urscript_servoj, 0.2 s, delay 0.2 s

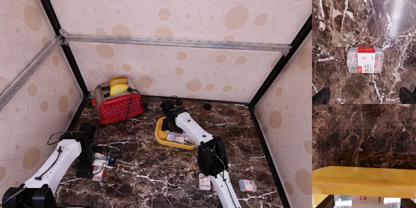R joints 32 149 134 -62 10 35, 486 -39 19, 29 -3 -96, -9 -100 0, 67. L joints 3 79 54 -67 -1 94, 207 320 93, -3 1 -100, -100 0 3, 94. Camera -44 24 859, 65 4 -76, 8 -100 2
servoj([0.5564, 2.5986, 2.3443, -1.0765, 0.1752, 0.6139]) # right
rq_move(74) # right
servoj([0.0496, 1.3718, 0.9485, -1.1769, -0.0192, 1.6357]) # left
rq_move(1) # left

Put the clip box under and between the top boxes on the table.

servoj([0.5572, 2.5887, 2.3376, -1.0740, 0.1753, 0.6146]) # right
rq_move(184) # right
rq_move(0) # left
